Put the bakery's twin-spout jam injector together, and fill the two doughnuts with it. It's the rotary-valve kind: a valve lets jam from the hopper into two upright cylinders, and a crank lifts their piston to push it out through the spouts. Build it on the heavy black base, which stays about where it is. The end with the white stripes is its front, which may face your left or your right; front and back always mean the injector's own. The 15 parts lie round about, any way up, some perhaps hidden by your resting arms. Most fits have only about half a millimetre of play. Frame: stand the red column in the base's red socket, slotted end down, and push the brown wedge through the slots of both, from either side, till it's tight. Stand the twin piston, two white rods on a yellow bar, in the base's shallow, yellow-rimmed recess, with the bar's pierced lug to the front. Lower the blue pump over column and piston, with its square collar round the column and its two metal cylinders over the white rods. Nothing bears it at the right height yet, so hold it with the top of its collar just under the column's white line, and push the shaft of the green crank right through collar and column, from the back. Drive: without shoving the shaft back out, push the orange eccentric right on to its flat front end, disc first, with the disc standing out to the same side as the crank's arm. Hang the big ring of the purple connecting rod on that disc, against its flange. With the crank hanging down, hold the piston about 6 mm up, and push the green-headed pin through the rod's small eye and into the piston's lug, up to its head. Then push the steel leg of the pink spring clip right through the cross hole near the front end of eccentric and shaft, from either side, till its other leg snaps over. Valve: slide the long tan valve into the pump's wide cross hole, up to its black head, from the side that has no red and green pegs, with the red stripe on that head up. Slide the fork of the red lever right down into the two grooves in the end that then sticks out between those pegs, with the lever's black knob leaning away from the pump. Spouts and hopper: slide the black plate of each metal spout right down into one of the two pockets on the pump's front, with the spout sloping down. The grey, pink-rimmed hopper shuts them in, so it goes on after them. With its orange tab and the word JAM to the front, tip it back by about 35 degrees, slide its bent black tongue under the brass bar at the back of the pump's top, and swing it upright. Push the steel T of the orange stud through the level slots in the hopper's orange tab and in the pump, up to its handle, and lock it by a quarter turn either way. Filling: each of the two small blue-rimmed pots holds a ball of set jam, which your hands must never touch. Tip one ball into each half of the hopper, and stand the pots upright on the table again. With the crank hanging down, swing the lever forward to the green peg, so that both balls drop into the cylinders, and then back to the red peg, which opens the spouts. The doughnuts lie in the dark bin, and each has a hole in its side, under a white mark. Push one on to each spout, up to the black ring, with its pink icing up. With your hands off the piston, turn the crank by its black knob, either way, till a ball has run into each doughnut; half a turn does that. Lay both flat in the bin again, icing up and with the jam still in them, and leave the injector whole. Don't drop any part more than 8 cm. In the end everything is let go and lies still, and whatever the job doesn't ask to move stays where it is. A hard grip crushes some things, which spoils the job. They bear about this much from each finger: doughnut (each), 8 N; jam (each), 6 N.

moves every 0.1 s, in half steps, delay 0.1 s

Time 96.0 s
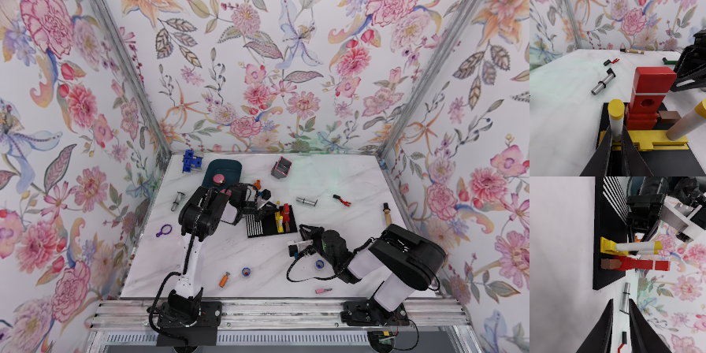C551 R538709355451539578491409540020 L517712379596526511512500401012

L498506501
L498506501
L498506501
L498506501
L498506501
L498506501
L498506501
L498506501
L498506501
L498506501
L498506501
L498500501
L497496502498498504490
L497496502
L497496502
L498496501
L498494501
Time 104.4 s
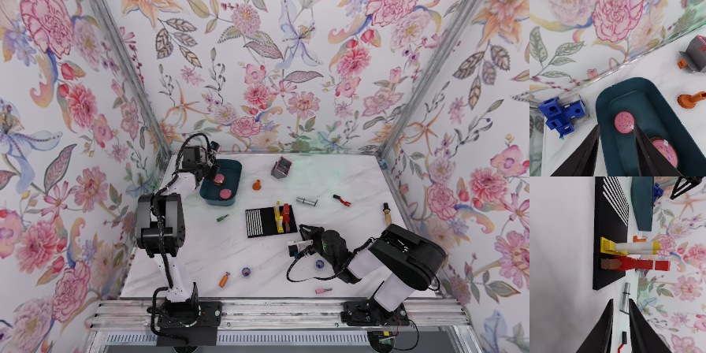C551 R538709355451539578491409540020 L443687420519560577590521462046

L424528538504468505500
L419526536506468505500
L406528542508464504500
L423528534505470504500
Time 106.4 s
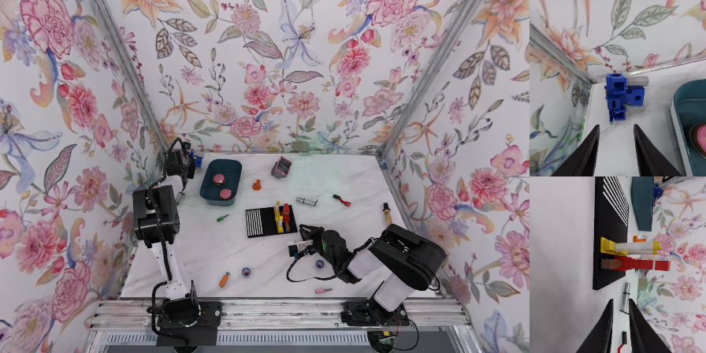C551 R538709355451539578491409540020 L412694426486554583596528498046

L483522511500490500500
L483522511500490500500
L486520508498492501500
L491512504
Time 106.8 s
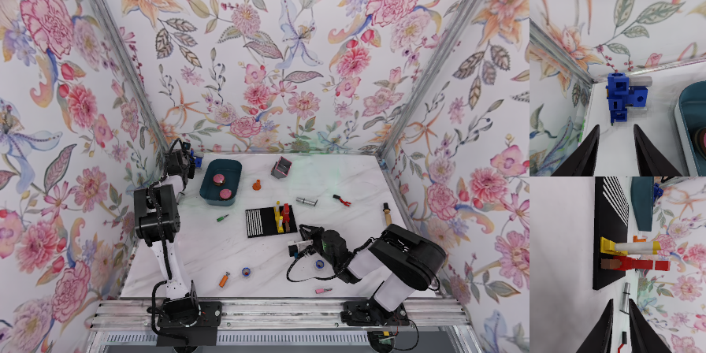C551 R538709355451539578491409540020 L411696427483554582596529501046

L494500502
L498496501
hold
hold
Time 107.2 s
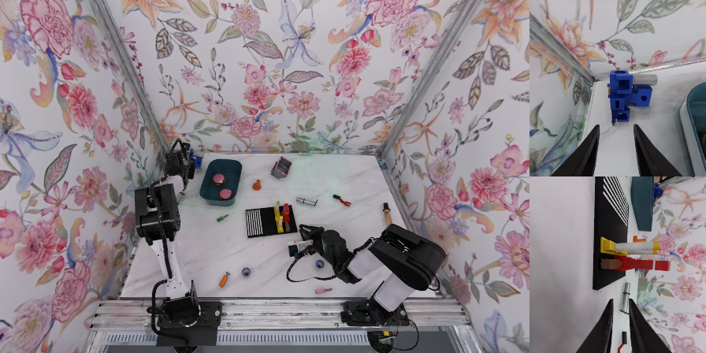C551 R538709355451539578491409540020 L410696428481554582596529502046

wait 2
L498508511
L497516525
L495524536
L495530536499502498500
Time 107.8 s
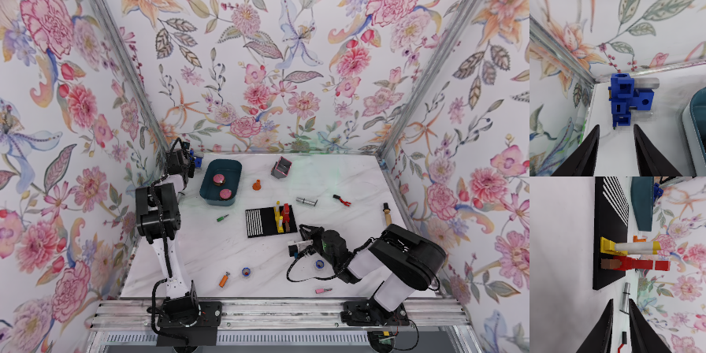C551 R538709355451539578491409540020 L409697431481553583596529503046

L496528528
L497522522
L497516520
L498516517
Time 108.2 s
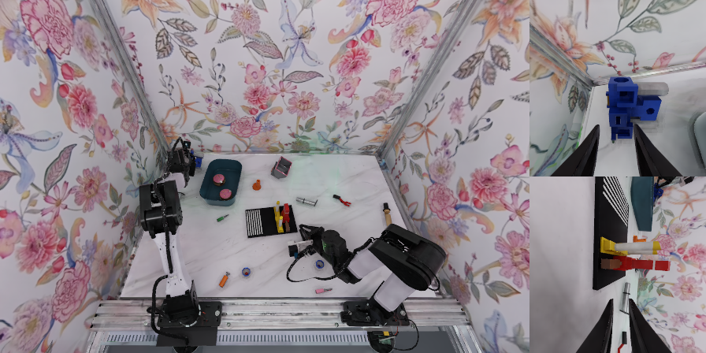C551 R538709355451539578491409540020 L408700436481553583596529503046

L498520514
L498522511
L498524511
L498522511
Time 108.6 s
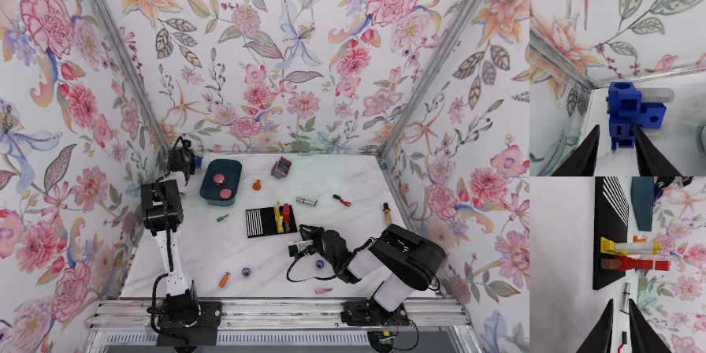C551 R538709355451539578492409540020 L408701439481552583595530503046

L499518506
L500518500495502496500
L502516496493502498500
L502516496493502498500
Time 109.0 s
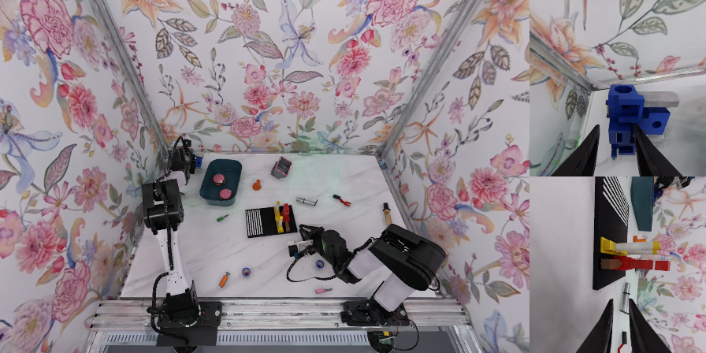C551 R538709355451539578492409540020 L407702440481552584595530503046

L504518495493502498500
L505520494493502498500
L505520494493502498500
L504516495495502496500
